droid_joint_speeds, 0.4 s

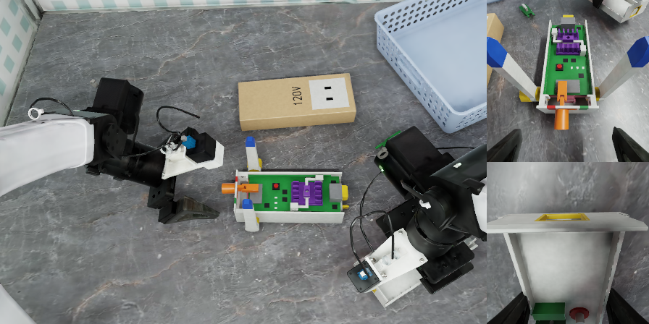R joints 34 89 49 -49 -1 -90, 203 -169 40, -1 1 -100, 84 54 0, 72. L joints -9 104 55 -31 50 78, 300 132 64, 1 -77 -64, -100 -1 0, 89. Camera -1 5 713, 47 11 -88, 6 -99 -9

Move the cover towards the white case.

[0.00, 0.00, -0.01, 0.01, 0.00, 0.00, 0.33, 0.00, 0.00, 0.00, 0.00, 0.00, 0.00, 0.03]
